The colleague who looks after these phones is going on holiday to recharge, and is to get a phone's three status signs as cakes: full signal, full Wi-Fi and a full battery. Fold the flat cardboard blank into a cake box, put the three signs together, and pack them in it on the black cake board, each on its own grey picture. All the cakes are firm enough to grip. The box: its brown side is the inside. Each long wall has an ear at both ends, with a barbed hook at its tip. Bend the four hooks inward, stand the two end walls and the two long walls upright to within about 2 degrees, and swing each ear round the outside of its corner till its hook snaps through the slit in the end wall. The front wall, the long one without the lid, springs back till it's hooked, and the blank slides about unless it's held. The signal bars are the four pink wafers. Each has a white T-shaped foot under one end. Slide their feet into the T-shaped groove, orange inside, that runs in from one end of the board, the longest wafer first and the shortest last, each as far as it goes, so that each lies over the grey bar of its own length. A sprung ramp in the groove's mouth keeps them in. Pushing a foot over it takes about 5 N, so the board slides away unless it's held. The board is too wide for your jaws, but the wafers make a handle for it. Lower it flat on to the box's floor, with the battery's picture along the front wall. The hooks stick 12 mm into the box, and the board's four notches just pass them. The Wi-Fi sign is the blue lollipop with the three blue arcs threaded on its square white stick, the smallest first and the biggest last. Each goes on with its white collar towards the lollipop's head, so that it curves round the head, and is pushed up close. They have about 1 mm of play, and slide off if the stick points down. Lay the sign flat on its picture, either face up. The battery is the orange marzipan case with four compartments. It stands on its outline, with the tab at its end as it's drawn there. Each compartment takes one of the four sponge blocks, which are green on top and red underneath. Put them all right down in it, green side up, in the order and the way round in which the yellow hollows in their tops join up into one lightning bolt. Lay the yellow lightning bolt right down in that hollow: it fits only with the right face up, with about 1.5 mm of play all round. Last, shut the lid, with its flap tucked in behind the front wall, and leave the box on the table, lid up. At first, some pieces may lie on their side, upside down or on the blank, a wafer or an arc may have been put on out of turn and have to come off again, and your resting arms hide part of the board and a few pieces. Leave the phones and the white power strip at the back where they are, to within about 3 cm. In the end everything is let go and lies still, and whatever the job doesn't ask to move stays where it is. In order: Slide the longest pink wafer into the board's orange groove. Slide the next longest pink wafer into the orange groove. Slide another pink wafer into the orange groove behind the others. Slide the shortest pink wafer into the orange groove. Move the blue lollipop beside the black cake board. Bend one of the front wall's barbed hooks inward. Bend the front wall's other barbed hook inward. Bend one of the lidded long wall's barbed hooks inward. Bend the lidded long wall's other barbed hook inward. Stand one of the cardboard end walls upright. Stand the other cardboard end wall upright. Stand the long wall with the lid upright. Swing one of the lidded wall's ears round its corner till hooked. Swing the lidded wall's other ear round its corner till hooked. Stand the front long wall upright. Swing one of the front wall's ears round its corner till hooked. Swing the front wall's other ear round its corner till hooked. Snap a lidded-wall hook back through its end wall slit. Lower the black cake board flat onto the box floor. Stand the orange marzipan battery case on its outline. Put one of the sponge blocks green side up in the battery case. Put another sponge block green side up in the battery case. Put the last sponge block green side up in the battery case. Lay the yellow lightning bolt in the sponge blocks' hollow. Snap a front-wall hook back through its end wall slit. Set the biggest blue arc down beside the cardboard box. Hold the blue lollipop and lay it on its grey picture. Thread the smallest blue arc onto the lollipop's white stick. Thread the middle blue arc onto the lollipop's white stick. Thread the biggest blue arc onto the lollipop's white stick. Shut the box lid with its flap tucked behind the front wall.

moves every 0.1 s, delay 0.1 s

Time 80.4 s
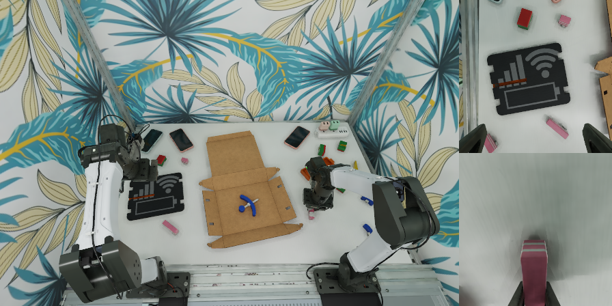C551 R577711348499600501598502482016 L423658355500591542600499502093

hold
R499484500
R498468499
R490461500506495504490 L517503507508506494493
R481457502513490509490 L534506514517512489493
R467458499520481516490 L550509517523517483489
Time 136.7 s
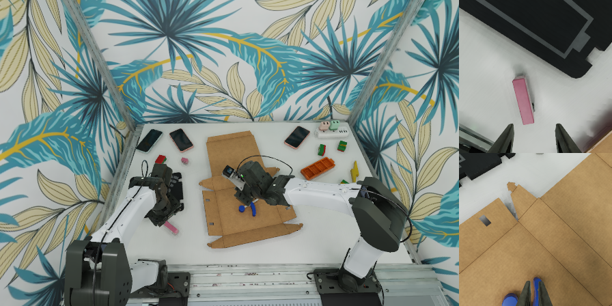C551 R505687359453574548557483580006 L441696331498600508570496572040

R582492482488521499500 L496511493500486505500
R583494481487521498500 L494503500502492504500
R584496479486520498500 L494501499501496504500
R582497477486519497500 L494502498500498504500
R581499473485518497500 L494502497500499504500
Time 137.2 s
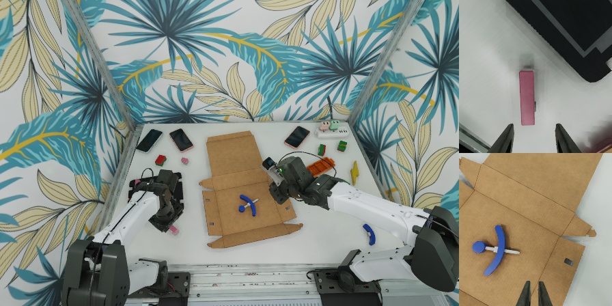C551 R538678356467578553578491562006 L442699329496600507558496581040

R580499471484517498500 L495502497500500504500
R580499470483517498500 L496501497
R578500469483516498500 L498500498
R575499468483513499500
R561495471485509500500
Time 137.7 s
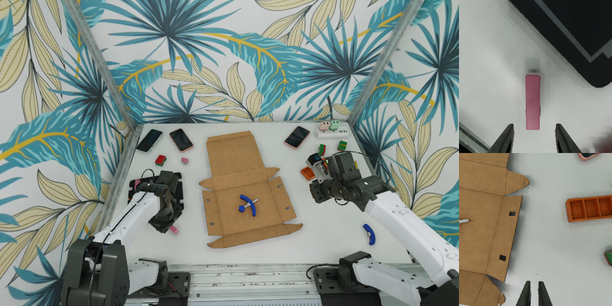C551 R573674351484584551593497535006 L441700328492599507557499582040

R549491475488506501500
R522494481491499501500
R504498486494496502500
R494500490495494502500
R494499494497496502500
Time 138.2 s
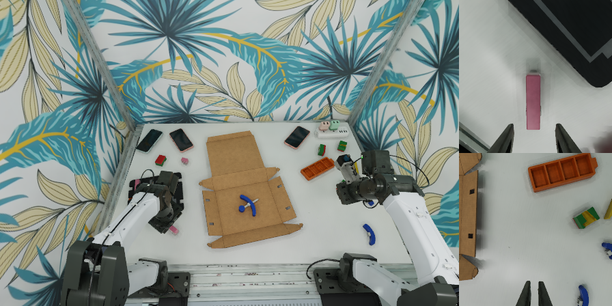C551 R590673345490589544597499524006 L441700328492599508558498582040

R495498496498497502500
R496497497498498502500
R497498497
R498498499
hold
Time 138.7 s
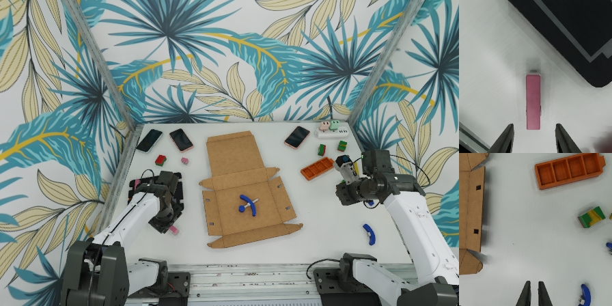C551 R589672344488590542596501527006 L441700328492599508558498582040

hold
hold
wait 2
L499508500499501499500
L498516499
L499520500
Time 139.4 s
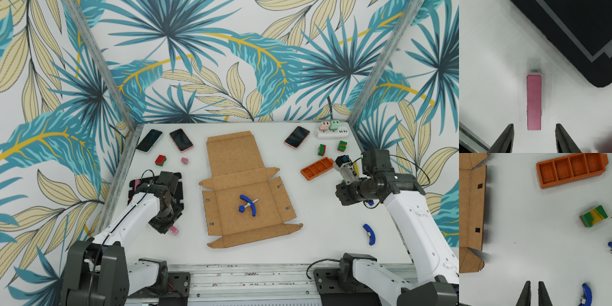C551 R589672344487590541596502527006 L441700328492599507558499582040

L500520504
L500517508
L500515509
L500510508
L501506507
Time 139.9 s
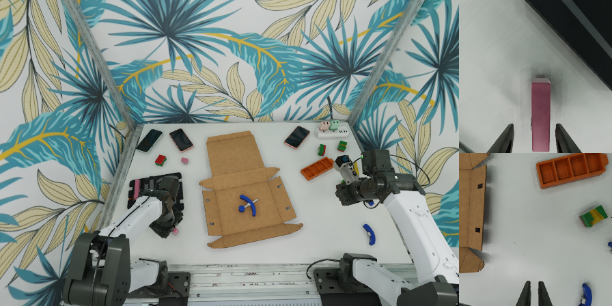C551 R589672344487590541596502527006 L440707326492600505559500581040

L501503506
L500502505
L500503503
L500503503
L501502502
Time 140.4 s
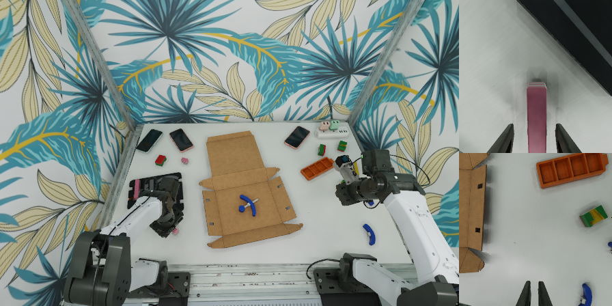C551 R589672344487590541596502527006 L440708327492599507559499581040

L501501502
hold
hold
hold
hold
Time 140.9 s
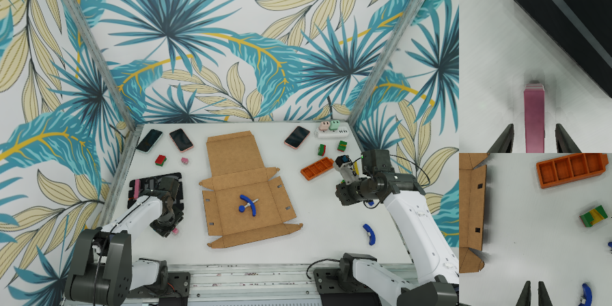C551 R589672344487590541596502527006 L441708327493600507559499581040

R474505505503494499500 L500499500500500500485
R448510510506488500500 L500499500500500500485
R429515514508485500500 L500499500500500500475
R430519515508488500500 L500499500500500500483
R433518520509491500500 L500499500500500500492
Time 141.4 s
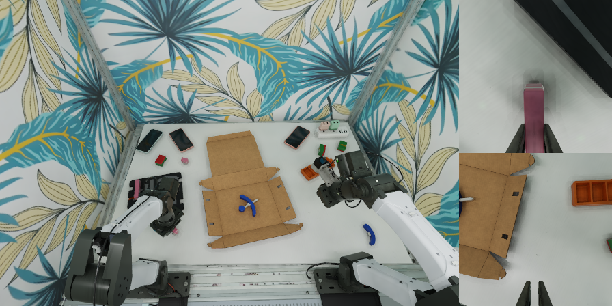C551 R570674345478588542589500546006 L441708327493600507559498581017

R433517523510492501500 L500500500500500500493
R431515524511491501500 L498484501500500500493
R429514524512490502500 L497467502500500500493
R428512524513489502500 L478464515502508501490
R425506526514488503500 L460468525505516502490
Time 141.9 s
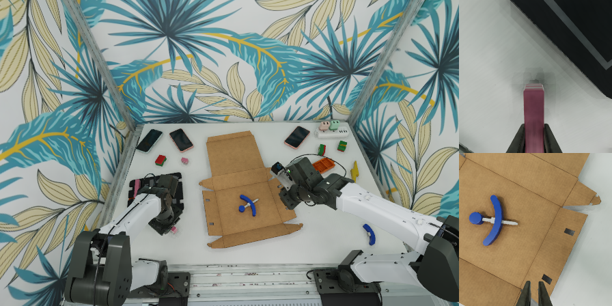C551 R540683350469585542576495565006 L439704329493600507559498581017

R422501528516487504500 L442480529504524504490
R421499528516486505500 L437486534504532505490
R421501526515485504500 L435487542505537506490
R422503524515484503500 L434486550508540506490
R422503522514483503500 L434484553510540506490
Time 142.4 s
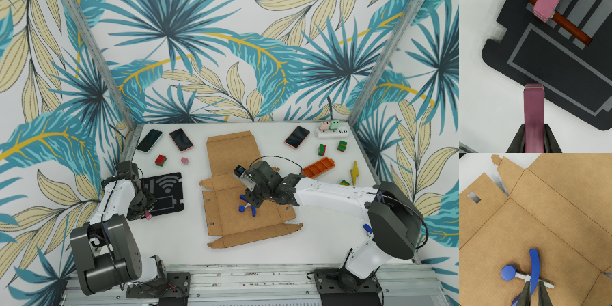C551 R512688356459580544563489577006 L417697338492599511571498570017

R423505520514483502500 L434483554511540506490
R426505519513483502500 L439484550511538506490
R428506517512483501500 L443485547510536506490
R434507513511483501500 L462500536508529504490
R438508511510484500500 L477515527507521503490
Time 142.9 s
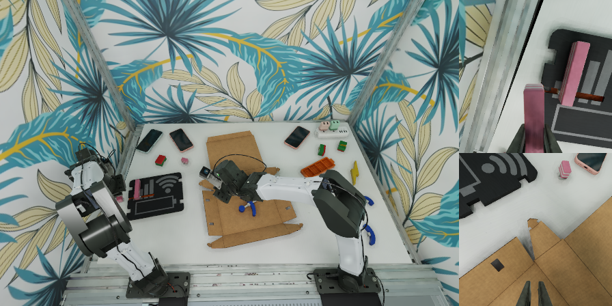C551 R479692364447572545544478587006 L386692356493597523594498535017

R444509507509485500500 L494532515505514501490
R447509506508485500500 L499541511504509501490
R453511504506486499500 L500531510504505501490
R456511503505487498500 L498516511505503501490
R462514501504488497500 L496501513506502502490
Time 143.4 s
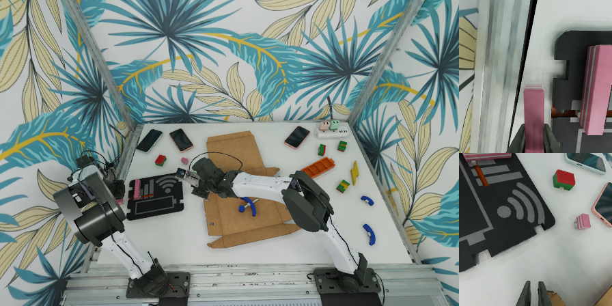C551 R456694369438566543529469590006 L384704358497597523598498521017

R466516499504489497500 L497498512506502502490
R470519497503490496500 L499499509504501501490
R472520497502490496500 L500499508504501500490
R479528496501492496500 L501500506
R486536495500493496500 L502500503
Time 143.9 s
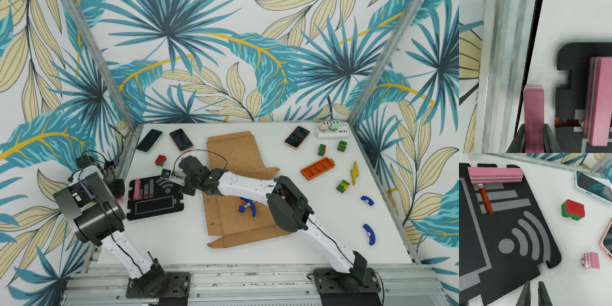C551 R443695372433563540521464591006 L382704360495596527598499520017

R495533493499495496500 L502501501
R497525493499497496500
R498513494
R497508495
R497508495
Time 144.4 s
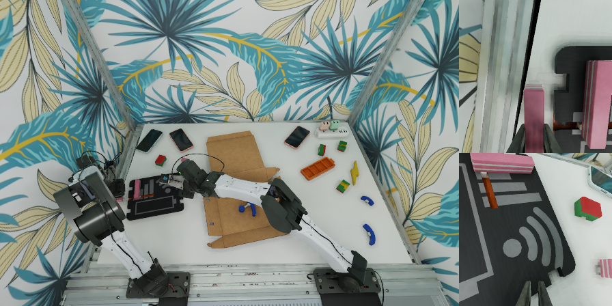C551 R441702372433564537516463592006 L383704361496596529598498520016

R497508495
R498509496
R500509497
R501506499
hold
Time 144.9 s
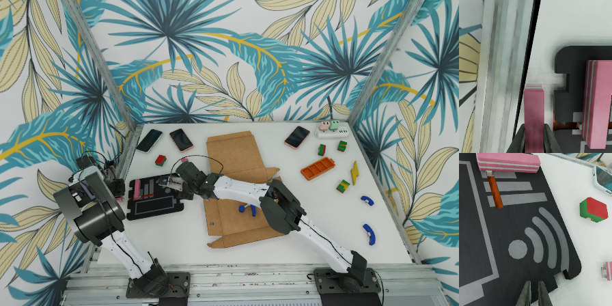C551 R440704371433565536514463592006 L383704361496596529598498520016

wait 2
R501507500 L501502501
R501514500 L502504503500500498490
R502517500 L503505503
R504520498499500498500 L503506504
R505521498498500497500 L504505504
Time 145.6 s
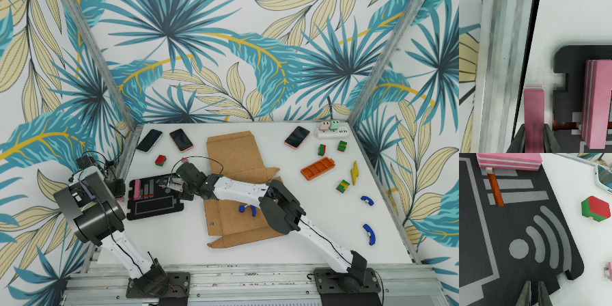C551 R440706371433565536514463592006 L383705361496596529598498520016

R505518498498500497500 L506505504
R504514499 L505505503
R504511499 L503504501
R504511499 L501503501
R504511499 L500503501
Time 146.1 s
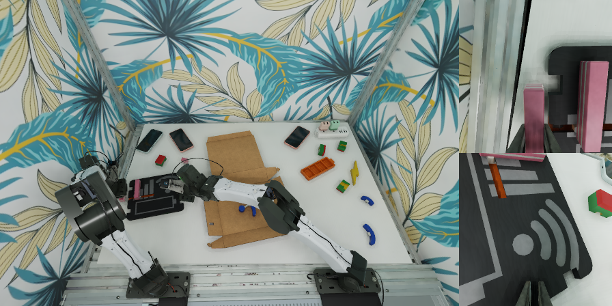C551 R440708370434566536513463592006 L385705362497596529598497518016

R504512499 L500503501
R504511499 L500503501
R504511499 L500503501
R504511499 L501503500
R504511499 L501502500
R504511499
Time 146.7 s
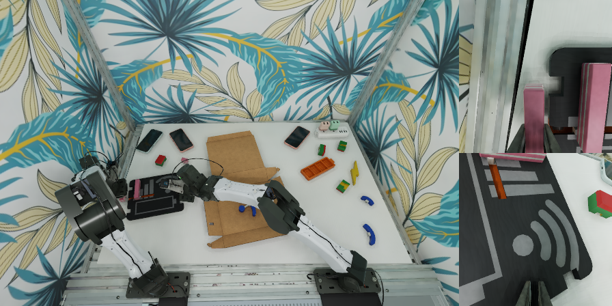C551 R440708370434566536513463592006 L384706362497596529598497520016

R505511499
R505510499499500497500
R504510498499500497500
R505510497498500497500
R505510498498500497500
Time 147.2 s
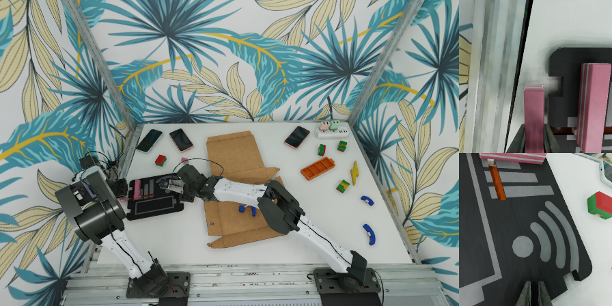C551 R440708370433565536514463592006 L385706362497596529598497520016

R505510498498500497500 L501500500
R505510497498500497500 L503500501
R504510497498500497500 L504500501
R504510497498500497500 L504500500
R505509497498500497500 L503500500
